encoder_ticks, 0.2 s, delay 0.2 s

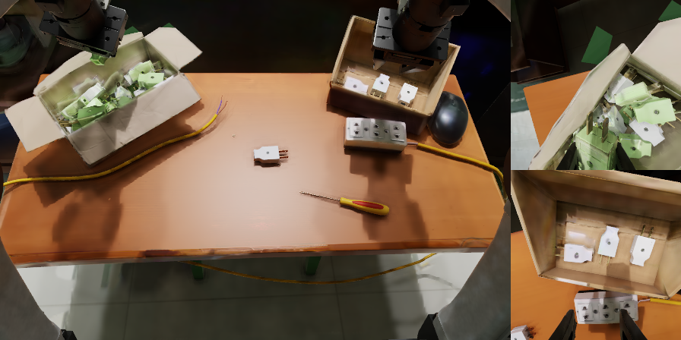R joints 0 113 100 -62 2 15, 438 -238 131, 26 -4 -97, -26 -97 -3, 39. L joints -3 116 104 -56 -7 14, 479 225 141, 38 10 -92, -24 -95 -20, 31. Camera 28 3 564, 46 -3 -89, -4 -100 1
2045,3336,3188,1340,2070,2214,39,2016,3371,3235,1408,1969,2210,31

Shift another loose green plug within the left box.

2045,3336,3188,1340,2070,2214,39,2017,3377,3242,1396,2002,2329,0
